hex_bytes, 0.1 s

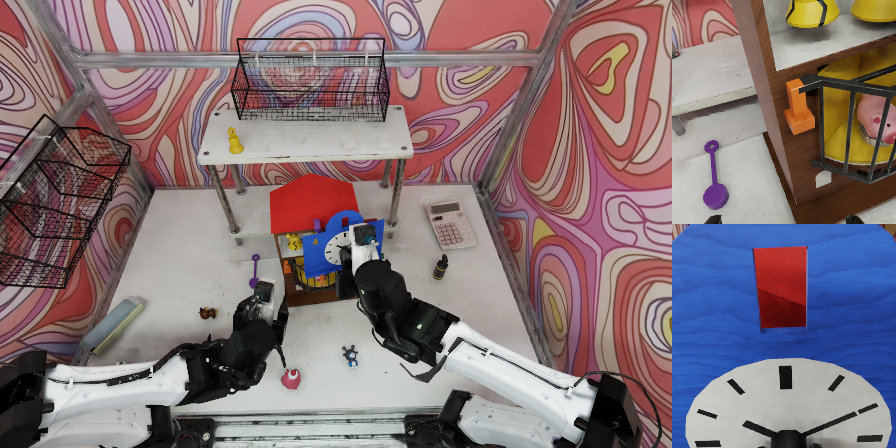R 21 600 406, -34 29 89, 94 13 32, 15. L -145 703 359, 14 30 94, 97 13 -19, 50. Camera 873, 0 78 63, 100 1 0

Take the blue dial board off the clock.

8138B67D78156E8867FFF7B58FE7FB8658737D569C
